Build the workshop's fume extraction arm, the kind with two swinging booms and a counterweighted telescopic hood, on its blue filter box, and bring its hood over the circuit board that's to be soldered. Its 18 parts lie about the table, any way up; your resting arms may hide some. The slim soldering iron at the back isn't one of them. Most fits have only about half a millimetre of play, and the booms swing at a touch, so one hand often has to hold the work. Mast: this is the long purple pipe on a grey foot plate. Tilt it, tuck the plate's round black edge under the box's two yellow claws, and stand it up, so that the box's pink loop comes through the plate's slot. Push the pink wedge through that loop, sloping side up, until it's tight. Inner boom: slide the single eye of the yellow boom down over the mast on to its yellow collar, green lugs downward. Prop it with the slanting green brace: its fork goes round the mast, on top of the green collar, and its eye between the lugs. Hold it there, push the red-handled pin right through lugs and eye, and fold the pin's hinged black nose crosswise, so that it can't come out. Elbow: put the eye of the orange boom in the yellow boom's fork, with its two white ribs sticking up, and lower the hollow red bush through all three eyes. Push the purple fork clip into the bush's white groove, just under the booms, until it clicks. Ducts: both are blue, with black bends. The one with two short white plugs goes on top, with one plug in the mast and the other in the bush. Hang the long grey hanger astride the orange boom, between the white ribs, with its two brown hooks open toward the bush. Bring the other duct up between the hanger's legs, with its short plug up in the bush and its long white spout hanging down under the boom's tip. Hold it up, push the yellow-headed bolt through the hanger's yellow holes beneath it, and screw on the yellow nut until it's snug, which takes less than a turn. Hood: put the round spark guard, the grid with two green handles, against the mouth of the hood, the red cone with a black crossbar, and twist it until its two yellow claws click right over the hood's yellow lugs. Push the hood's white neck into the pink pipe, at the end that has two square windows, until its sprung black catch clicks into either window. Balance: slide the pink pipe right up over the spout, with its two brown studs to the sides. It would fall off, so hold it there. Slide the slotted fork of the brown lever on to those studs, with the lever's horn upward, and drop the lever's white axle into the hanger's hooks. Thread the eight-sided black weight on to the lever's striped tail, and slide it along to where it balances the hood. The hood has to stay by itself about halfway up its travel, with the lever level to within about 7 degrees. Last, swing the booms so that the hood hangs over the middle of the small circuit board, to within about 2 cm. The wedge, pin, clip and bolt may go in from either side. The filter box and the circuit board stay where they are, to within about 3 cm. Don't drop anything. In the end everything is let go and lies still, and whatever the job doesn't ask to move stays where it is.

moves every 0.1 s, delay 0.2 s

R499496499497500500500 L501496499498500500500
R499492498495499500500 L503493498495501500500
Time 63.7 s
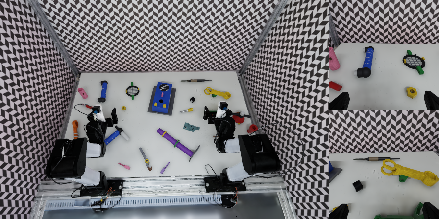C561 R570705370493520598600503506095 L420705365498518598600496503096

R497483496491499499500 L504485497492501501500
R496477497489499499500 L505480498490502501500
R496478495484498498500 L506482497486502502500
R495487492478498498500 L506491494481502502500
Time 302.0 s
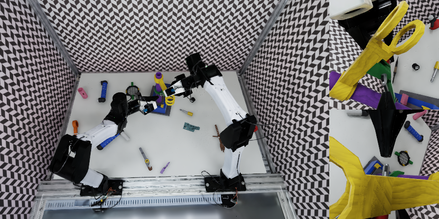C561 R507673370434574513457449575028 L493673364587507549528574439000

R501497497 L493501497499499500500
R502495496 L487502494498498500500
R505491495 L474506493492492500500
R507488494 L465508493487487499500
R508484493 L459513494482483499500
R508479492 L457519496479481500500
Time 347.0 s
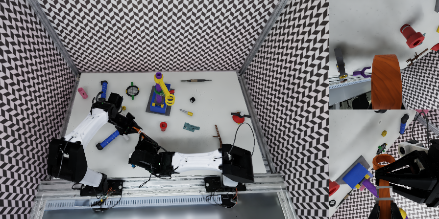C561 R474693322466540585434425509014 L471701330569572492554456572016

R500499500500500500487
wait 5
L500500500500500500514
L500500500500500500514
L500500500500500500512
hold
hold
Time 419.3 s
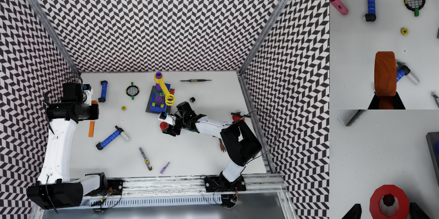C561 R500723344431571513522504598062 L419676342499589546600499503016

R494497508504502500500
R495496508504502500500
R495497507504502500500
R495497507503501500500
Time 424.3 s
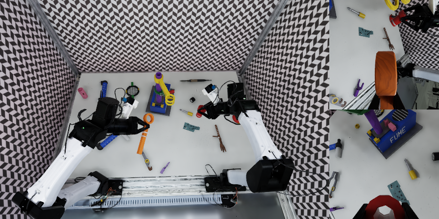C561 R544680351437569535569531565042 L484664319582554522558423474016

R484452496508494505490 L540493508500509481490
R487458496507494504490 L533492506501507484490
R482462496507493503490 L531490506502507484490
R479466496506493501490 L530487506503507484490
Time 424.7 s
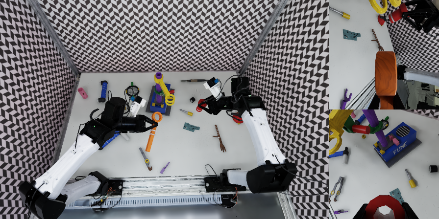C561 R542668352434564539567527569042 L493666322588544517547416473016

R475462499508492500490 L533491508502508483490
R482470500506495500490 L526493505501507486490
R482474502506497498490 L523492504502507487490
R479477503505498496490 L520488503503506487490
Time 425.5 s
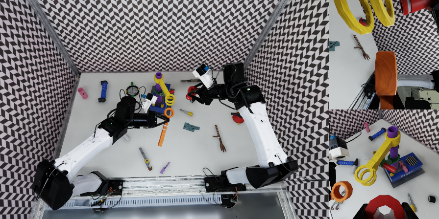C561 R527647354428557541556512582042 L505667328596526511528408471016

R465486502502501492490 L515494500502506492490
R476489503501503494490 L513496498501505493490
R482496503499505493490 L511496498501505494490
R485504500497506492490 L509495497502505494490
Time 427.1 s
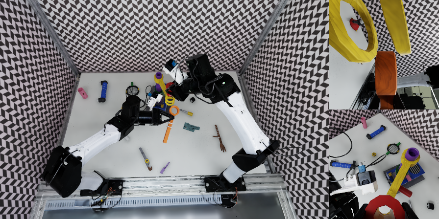C561 R505643354440567544559500580042 L510669332598517507518406471016

L503490500503503497490
L503490501503503497490
L503490501503503497490
L503490501503502497490
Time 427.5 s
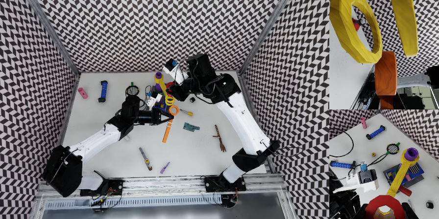C561 R505642354441567544560500580042 L510670333598517506518406471016

L502491501503501497490
L501494500502501498490
L501497500
hold
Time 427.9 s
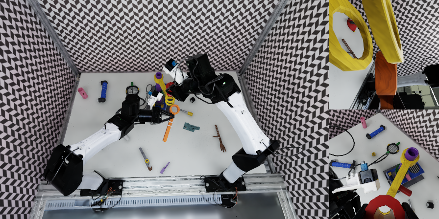C561 R505642354441567544560500580042 L511668333599515505515406469016

hold
hold
hold
L499501502
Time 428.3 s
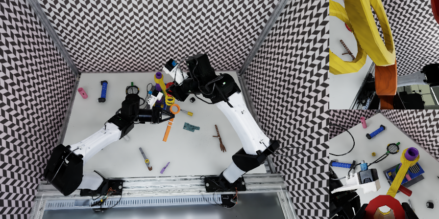C561 R505642354441567544560500580042 L511667333599514504514406468016

L498501504
L498501506500500500490
L497501506
L498501504
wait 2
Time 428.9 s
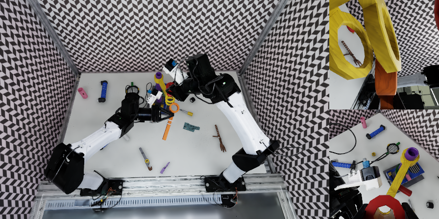C561 R505642354441567544560500580042 L510667335599514505515406469016

hold
L500501499
L500502500
L500503500499500499490
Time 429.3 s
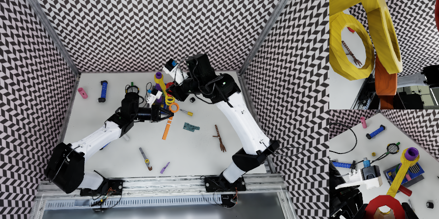C561 R505642354441567544560500580042 L510667335599514504514406469016

L500503500
L500502500496500499490
L499503499493500499490
L499503499491500498490
L498502500491500498490
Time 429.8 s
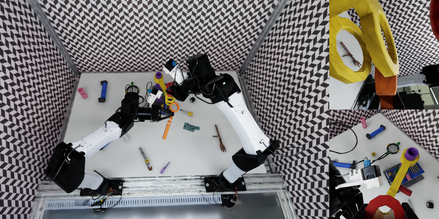C561 R505642354441567544560500580042 L510667335599512504513406468016

L498502500491499498490
L498503500490499498490
L498503500490499498490
L498505500490499498490
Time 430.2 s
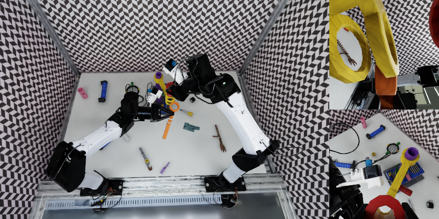C561 R505642354441567544560500580042 L510665335600510502510404473016

L497506501490498498490
L497506502490498499490
L497505503489498499490
L497505503489498499490
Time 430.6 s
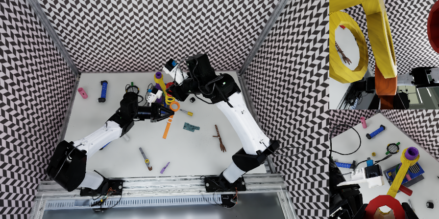C561 R505642354441567544560500580042 L510664335600506501506402480016

L497506504491497499490
L497507504493497500490
L497508504495497500490
L497508504496497501490
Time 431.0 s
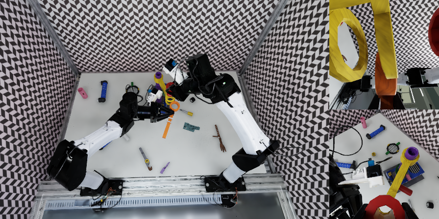C561 R505642354441567544560500580042 L510663335600504499504401486016

L497509504497496501490
L498508504497497501490
L498507504497497501490
L499504504498497501490
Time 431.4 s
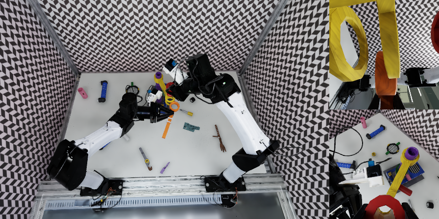C561 R505642354441567544560500580042 L510664334600504499503401488016

L499504503499498501490
L500503503
L500502501
hold
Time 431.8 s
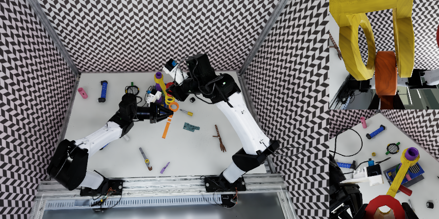C561 R505642354441567544560500580042 L509665335600504501504401489016

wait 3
L499500501498500500490
L498499504496501500490
L497498507494501499490
L495497511493501498490
L494497515494500498490
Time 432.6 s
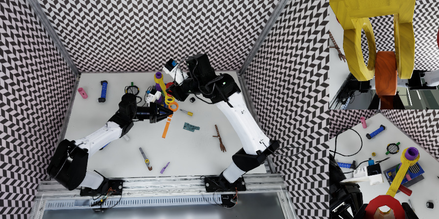C561 R505642354441567544560500580042 L509665336600504501504401490016

L494497514494501499490
L496498511495501499490
L496498511496501499490
L496499511497501500490
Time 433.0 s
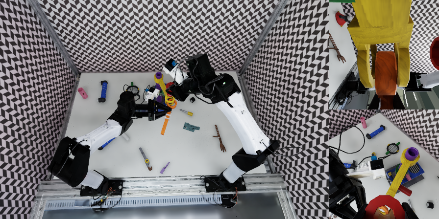C561 R505642354441567544560500580042 L508664339600502502502400494016

L497499509497501500490
L496499510
L495499512
L496499512
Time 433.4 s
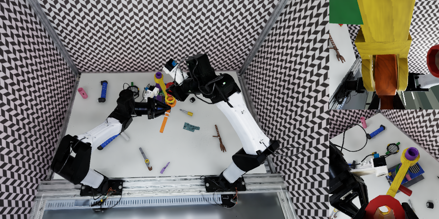C561 R505642354441567544560500580042 L507664341600501501502400496016

L496500511
L497500510
L497500510
L497500510
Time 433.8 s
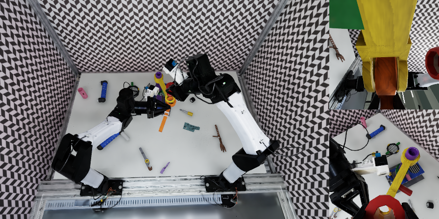C561 R505642354441567544560500580042 L506664341600501499501400496016

L497500510
L497500509
L497500508
L498501506
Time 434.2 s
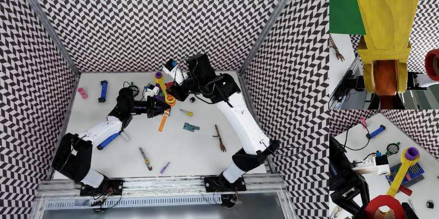C561 R505642354441567544560500580042 L506663342600501498501400497016

L499501505
L499501505
L499501504
L499501504
L499501504
L499501504
L499501504
L499501504
L499501503
L499501503
L499501503
L499501503
L500501503
L500501503
L500501503
L499500505499498500490
L499499507498497499490
L499499506498497499490
L499499505499497499490
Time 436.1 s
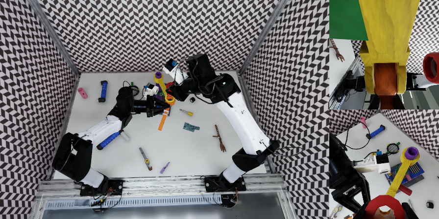C561 R505642354441567544560500580042 L506663343600501499501400498016

L502500498
L502500498
L502500498
L502500498
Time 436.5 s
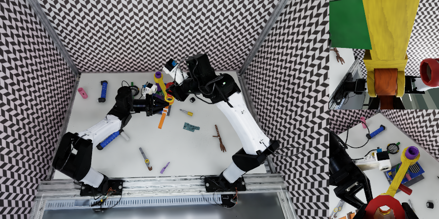C561 R505642354441567544560500580042 L505663345600501502501400499016

L502500498
L502500498
L502500498
L501500498
L501500498
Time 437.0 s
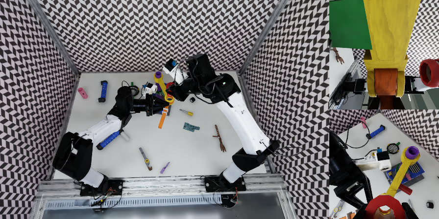C561 R505642354441567544560500580042 L505663345600501502501400500016

L501500498
L501500498
L500500498
L500500498
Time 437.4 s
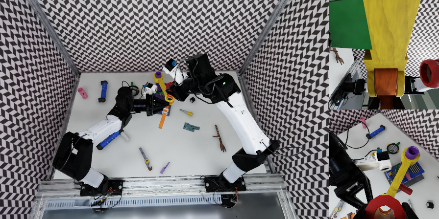C561 R505642354441567544560500580042 L505663345600500503500400499016

L500500498
hold
L500500498499502500490
hold
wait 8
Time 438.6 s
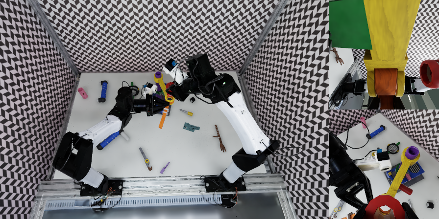C561 R505642354441567544560500580042 L505663345600500503500400499016

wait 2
R500501501500505500490
R501502501499510500490
R502503502498517499490
R504504503498523499490
R507504505498527499490
R509505506498529499490
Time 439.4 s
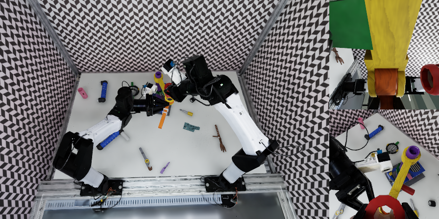C561 R503643353444568547565501576042 L505663345600500502500400499016

R511507507499523498490
R511510507500517498490
R511513507500511498490
R509512505500508498490
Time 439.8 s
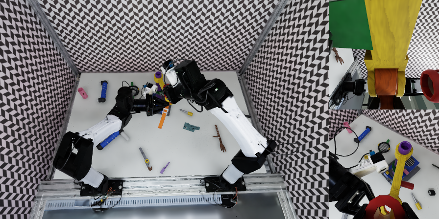C561 R503643353454569556579502562042 L505663345600500502500400500016

R508501502502505500490
R507493501503504501490
R507492500503503501490
R508492499503503500490
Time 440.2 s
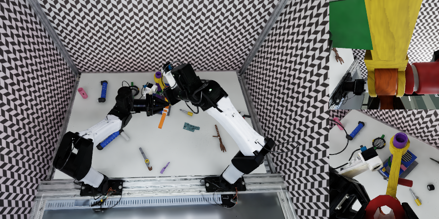C561 R503649355459571557582501558042 L505663345600500502500400500016

R508492499503503500490
R508493499502503500490
R507494499502503500490
R505497499
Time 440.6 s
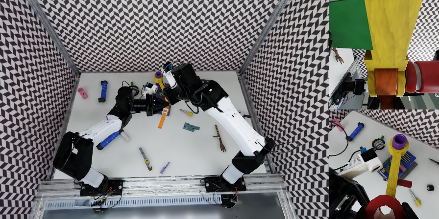C561 R503648355459571558582501557042 L505663345600500502500400500016

R503500500
R500502500
R499502500
R499502500
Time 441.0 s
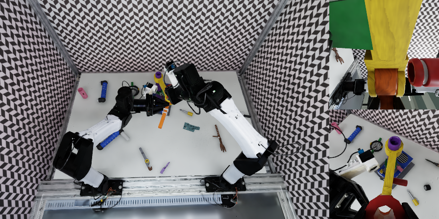C561 R505646355460569560584500555042 L505663345600500502500400500016

R499502500
R499502500
R499502500
R499502500
R499502500
R499502500
R499503500
R499505500
R499506500
R499507500
R499503500
hold
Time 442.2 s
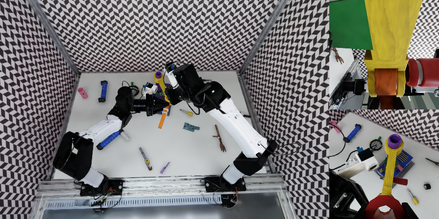C561 R505648354461570560584500555042 L505663345600500502500400500016

R499496501
R500496501
R500498501
R500500500
